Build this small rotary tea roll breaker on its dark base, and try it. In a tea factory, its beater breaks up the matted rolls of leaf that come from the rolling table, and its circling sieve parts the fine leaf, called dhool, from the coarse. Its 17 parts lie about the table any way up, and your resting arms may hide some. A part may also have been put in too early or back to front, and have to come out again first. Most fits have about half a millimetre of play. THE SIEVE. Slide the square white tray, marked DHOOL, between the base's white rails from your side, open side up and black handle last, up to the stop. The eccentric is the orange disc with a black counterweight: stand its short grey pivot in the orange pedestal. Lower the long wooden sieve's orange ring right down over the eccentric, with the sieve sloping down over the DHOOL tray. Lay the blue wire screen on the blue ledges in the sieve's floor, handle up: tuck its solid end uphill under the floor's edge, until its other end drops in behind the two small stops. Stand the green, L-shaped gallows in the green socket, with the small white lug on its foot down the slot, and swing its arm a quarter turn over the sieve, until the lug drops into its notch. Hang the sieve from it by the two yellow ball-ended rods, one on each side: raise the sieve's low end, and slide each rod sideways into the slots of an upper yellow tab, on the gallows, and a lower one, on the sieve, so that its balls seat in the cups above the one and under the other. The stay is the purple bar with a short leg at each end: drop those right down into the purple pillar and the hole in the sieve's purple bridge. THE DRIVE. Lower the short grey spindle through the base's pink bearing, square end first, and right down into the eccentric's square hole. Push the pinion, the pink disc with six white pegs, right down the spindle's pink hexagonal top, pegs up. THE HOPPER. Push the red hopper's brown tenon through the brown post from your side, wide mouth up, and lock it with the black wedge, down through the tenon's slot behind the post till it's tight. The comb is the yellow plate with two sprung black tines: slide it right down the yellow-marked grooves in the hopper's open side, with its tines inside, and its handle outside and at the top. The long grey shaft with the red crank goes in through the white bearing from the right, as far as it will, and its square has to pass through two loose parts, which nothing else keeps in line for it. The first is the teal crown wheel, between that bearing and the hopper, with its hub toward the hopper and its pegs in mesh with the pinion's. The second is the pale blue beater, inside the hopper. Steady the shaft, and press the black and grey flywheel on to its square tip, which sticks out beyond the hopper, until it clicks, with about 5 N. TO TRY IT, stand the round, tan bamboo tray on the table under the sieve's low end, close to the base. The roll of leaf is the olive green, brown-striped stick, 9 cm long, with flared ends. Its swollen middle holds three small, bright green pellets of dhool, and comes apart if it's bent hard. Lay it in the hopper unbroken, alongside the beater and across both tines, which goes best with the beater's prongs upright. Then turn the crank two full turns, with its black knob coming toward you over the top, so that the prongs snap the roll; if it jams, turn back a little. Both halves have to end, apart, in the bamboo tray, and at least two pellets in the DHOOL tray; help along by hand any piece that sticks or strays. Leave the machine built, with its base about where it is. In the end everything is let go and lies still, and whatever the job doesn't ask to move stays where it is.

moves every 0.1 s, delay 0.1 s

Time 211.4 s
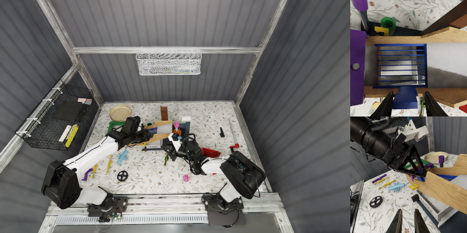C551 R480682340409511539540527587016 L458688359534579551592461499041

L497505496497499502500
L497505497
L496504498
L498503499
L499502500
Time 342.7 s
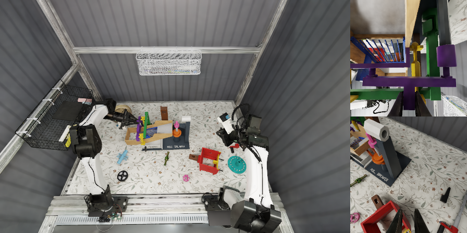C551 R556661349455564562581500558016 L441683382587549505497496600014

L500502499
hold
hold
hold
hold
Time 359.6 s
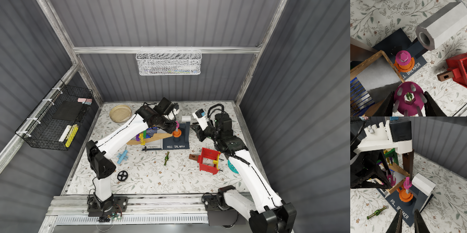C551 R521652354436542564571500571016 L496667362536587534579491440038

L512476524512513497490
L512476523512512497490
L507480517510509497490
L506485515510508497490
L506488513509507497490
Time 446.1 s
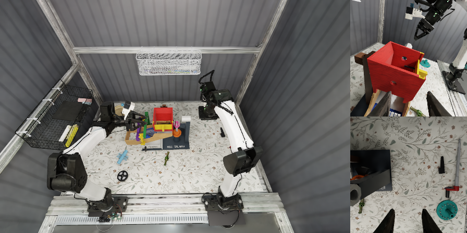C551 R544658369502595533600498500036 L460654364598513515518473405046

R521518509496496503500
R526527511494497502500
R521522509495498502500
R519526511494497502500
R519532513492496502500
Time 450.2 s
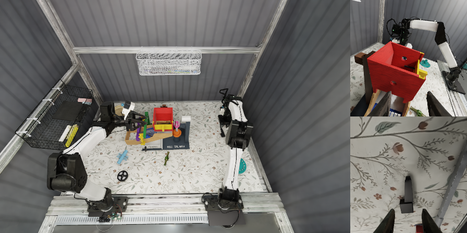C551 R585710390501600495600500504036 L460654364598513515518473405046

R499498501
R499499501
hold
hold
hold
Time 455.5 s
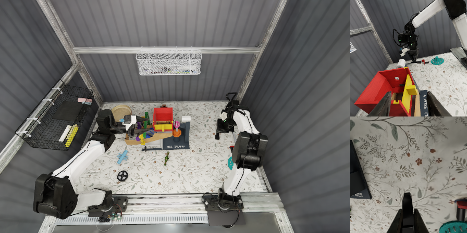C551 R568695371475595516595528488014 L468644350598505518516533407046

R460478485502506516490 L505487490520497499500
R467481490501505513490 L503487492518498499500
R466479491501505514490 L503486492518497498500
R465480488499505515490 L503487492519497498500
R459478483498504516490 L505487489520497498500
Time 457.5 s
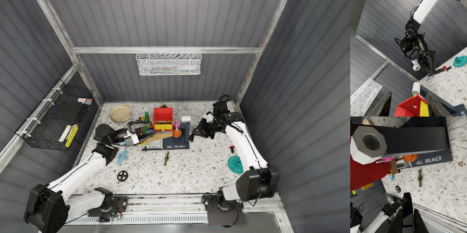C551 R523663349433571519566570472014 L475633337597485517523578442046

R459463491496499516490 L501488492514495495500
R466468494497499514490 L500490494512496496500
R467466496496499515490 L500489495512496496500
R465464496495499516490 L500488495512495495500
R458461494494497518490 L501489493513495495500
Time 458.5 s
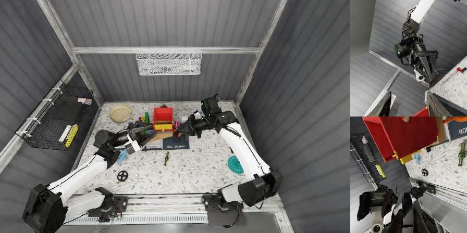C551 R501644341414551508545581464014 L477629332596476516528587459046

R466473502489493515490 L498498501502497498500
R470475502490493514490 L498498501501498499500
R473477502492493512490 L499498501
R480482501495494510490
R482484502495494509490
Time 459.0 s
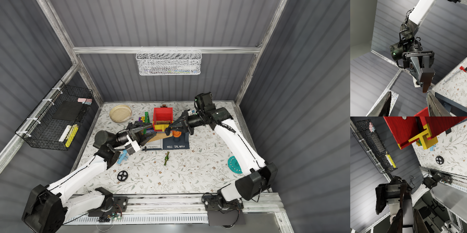C551 R493637341409541498537582457014 L477629333595475518530587461046

R483486503495494509490
R482487504494493508490
R482487504495492508490
R483487503495492508490
R483487501495492508490
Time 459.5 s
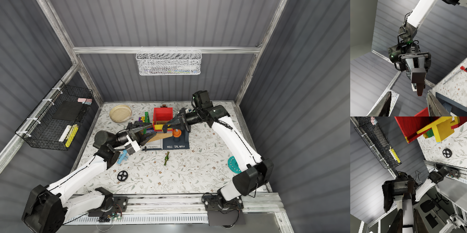C551 R490635341407535493534581453014 L477628333595475518531587461046

R485489500495493507490
R487491501497494506490
R490493502498496505490
R491494502500496504490
R491494503500497504490
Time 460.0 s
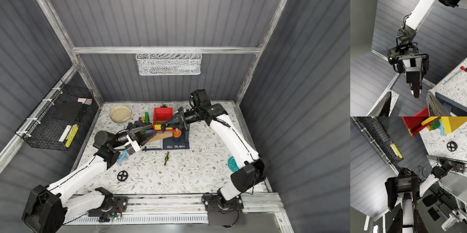C551 R488633341406531488533580450014 L477629333595475518530587461046

R491495502500497504490
R492496502500497503490
R495497502500498502490
R498498501
hold
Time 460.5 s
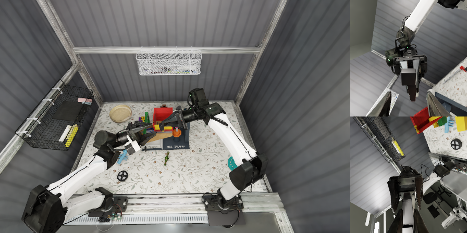C551 R486632342405528485532581451014 L477629333595475518530587461046

hold
hold
hold
L508496501
L515494503501501499500
L518493504
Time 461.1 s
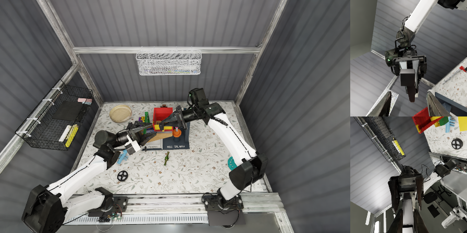C551 R486631342405528485531581451014 L478628332595475517530587461046

L518497509499500499500
L515500511
L513500510
L511500509499499500500
L511500509
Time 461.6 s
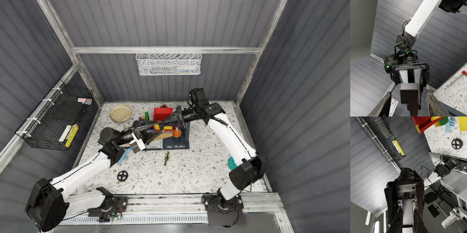C551 R486631342405528485531581451014 L484625333595474514530587461046

L511500509
L512501508
L509502507
L507503507
L504504507
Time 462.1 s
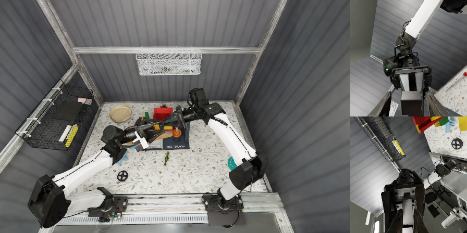C551 R486631342405528485531581451014 L486624333596474513530587461046

L504504507
L504504506
L504503506
L503503505
L501501503
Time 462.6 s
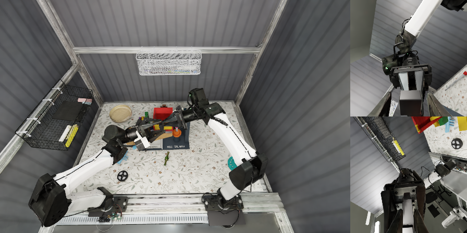C551 R486632342405528485532581451014 L487625335595474515530587461046

hold
hold
L500500500500501499460
L500500500500501499460
L499498500501500499473
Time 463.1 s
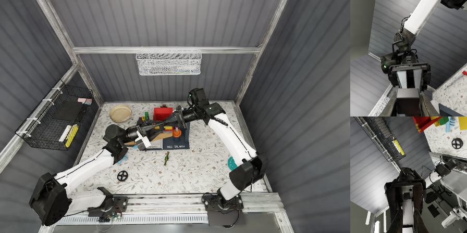C551 R486631342405528485531582452014 L488626335596474514529587460027

L499498500501500499474
L499498500500500499474
L499498500500500499474
L499498500
L499498500
L499498500
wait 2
L499498499
hold
L499498499
L500498499
L500498499
hold
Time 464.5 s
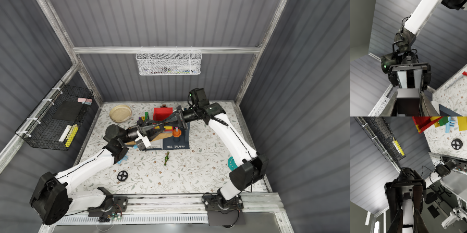C551 R486631342405528486531582451014 L488626335596474514529587460027

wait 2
L499499499501500499524
L499499499501500499524
L500499499501500500521
R500500503 L501505501
R500499504 L502508502497500503500
R500499504 L502508502497500503500
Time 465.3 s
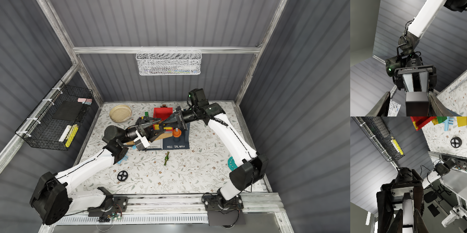C551 R486632341405528484532581451014 L487623334595471514532587462049

R500499504 L495510500498500503500
R500499504 L487510499
R500499504 L482510497
R500499503 L482510494
R500498502 L485508491
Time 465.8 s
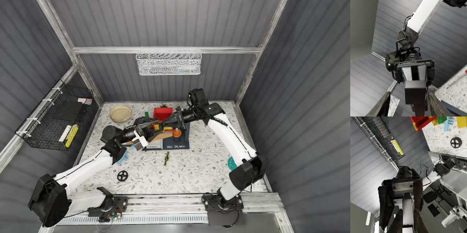C551 R486632341405528484532581451014 L483626336595473517531587462049

R500498501 L491506491
L492505491
L492504492
L490505493
L490505493
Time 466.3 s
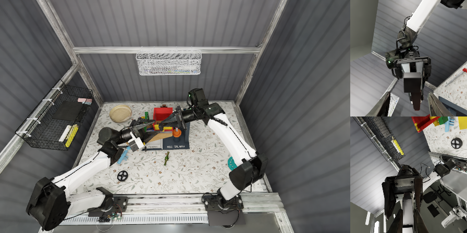C551 R485632341405528485532581451014 L480627335595473516531587461049

L490505492
L493504492
L495503492
L498503493
L498504494
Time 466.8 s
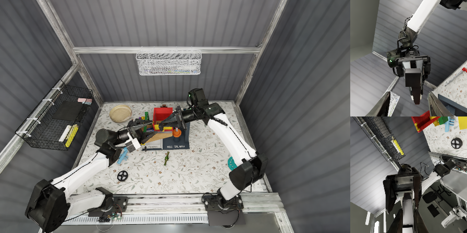C551 R485632341405528485532581451014 L477627335595473515531587461049

L499504495
L499504495
L499503496
L499501498
hold
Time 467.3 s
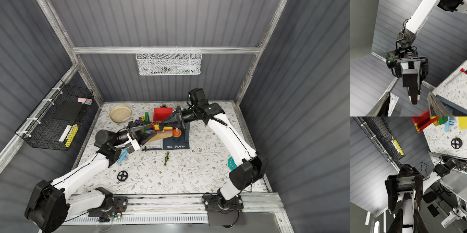C551 R485632341405528485532581451014 L477628333595473514530587461049

hold
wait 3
L508498502499499500500
L515497503
L517496505
L518494507
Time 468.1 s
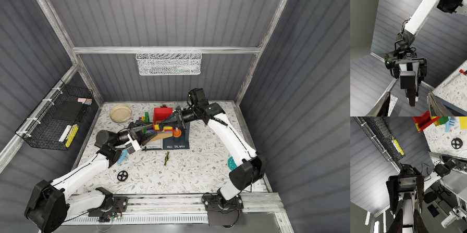C551 R485631341405528485532581451014 L479628332596473513529587459049

L515493510499496500500
L514494510499496500500
L513495509500497500500
L513496509500497500500
L513496509500497500500
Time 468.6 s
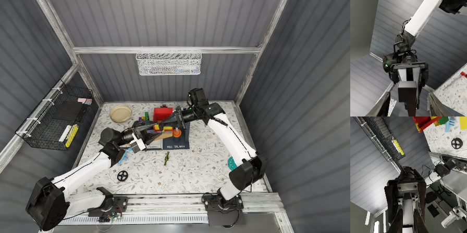C551 R485631341405528485532581451014 L483627333595473514530586459049

L513495508500497500500
L509494507501497500500
L507496507
L505497506
L505497505
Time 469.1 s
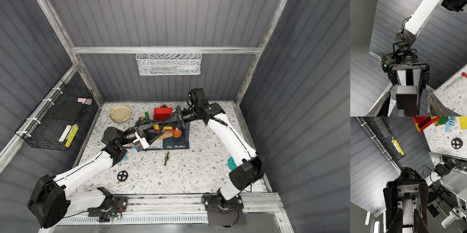C551 R485631341405528485532581451014 L486626334595473516531586458049

L505496505
L505496504
L503497504
L502499502
hold
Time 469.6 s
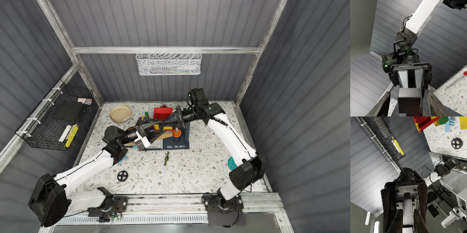C551 R485631341405528485532581451014 L487626335595473516531586459049

hold
hold
L500499500500500500460
L500500500500500500460
L500500500500500500468
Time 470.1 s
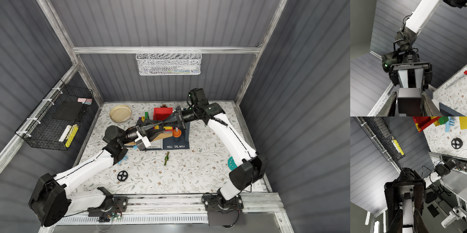C551 R485631341405528485532582452014 L487626335595474517531586460027

L499499500500500500473
L499499500500500500473
L499499500500500500473
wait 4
L500499500500500500524
L500499499500500500524
L500499499500500500521
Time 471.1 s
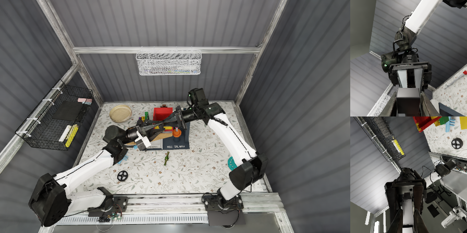C551 R485631341405528485532581451014 L487626335595474517531586460049

hold
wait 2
L492502498
L485504497
L481506495
L481509493
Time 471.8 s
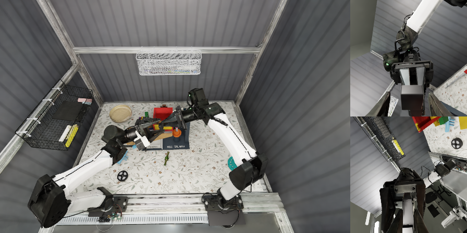C551 R485631341405528485532581451014 L485625336595474518531586460049

L485509492499503500500
L491508492499504500500
L493507492499504500500
L493507492499503500500
L491508492
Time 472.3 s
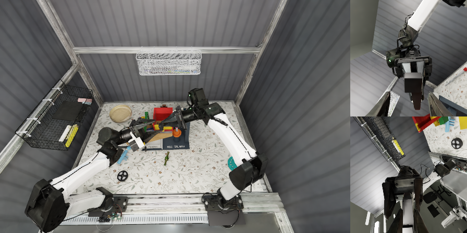C551 R485631341405528485532581451014 L480627335595474518532586461049

L490508493
L490507493
L494507494499503500500
L497506494499503501500
L499506494499503501500
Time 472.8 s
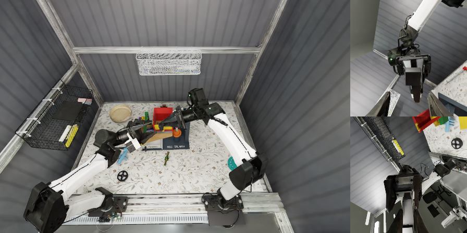C551 R485631341405528485532581451014 L477627334595473518532587461049

L499506495
L499506496
L499506497
L499506497
L499504498
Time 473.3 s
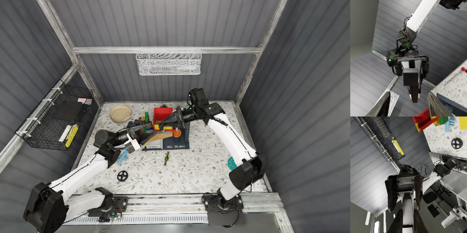C551 R485631341405528485532581451014 L477628334595474517531586460049

L499501498
hold
hold
hold
hold
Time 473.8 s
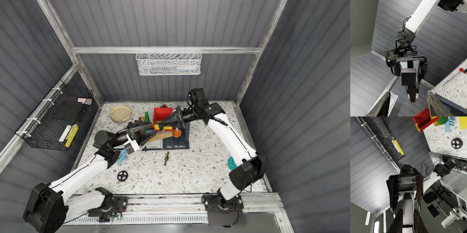C551 R485631341405528485532581451014 L477628333595474516530586460049

hold
L509498503
L516496504
L518495506
L519493508
L516493510
L515493509
L514495509
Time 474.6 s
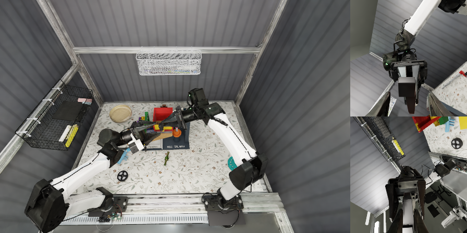C551 R485631341405528485532581451014 L482627333595474514530586459049

L513495509
L513495509
L513495508
L511496507
L508497506
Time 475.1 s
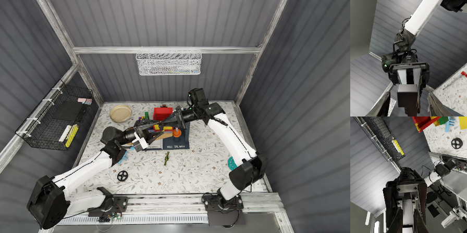C551 R485631341405528485532581451014 L485626334595474515530586459049

L505497506
L505496505
L505496505
L505496505
L504497504
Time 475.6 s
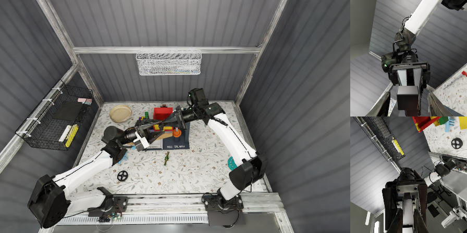C551 R485631341405528485532581451014 L486625335595474516530586459049

L502500502
hold
hold
L501500500500500499460
L501500500500500499460
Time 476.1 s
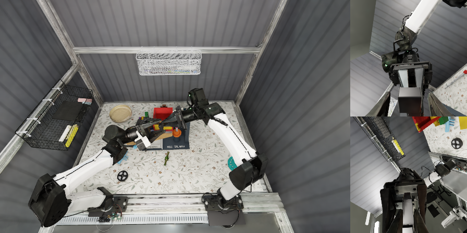C551 R485631341405528485532581451014 L487626335595474517530586460032

L500500500500500499468
L499498500500500499474
L499498500500500499474
L499498500500500499474
hold
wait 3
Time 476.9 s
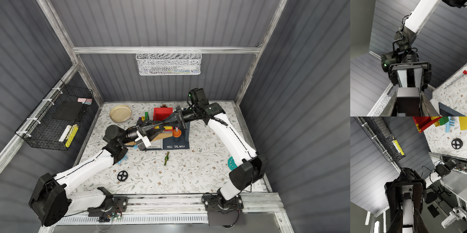C551 R486631342405528485532581451014 L487626336595474517530586459027

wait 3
L499499499501500499524
L499499499501500499524
L499499499501500500521
L501504500
L501506501
